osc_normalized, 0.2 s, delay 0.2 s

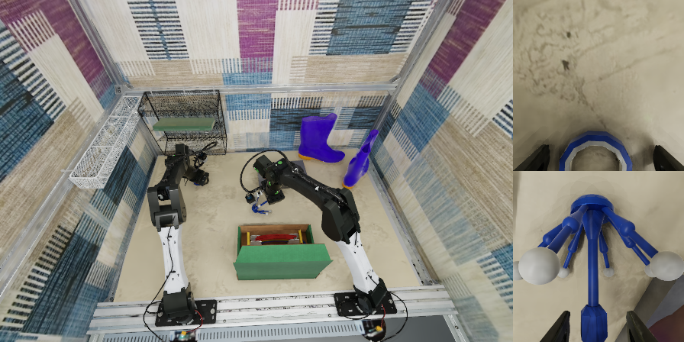R 400 -11 70, 17 6 -98, 92 34 17, 46. L 569 328 14, 36 -20 -91, -48 -88 0, 84. Camera -104 67 878, 63 -2 -77, -4 -100 -1

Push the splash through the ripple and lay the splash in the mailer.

[-0.001, 0.002, 0.000, 0.000, 0.000, 0.000, 0.00, 0.000, 0.000, 0.000, 0.000, 0.000, 0.000, -0.83]
